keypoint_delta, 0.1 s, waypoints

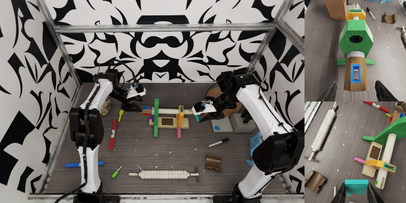R 211 644 434, -57 82 -3, -30 -18 94, 31. L -65 699 546, 77 64 -3, -4 0 -100, 60. Camera 882, 0 78 63, 100 0 0

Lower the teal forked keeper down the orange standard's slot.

R502514542425431511447438490 L501500501498500494499500503
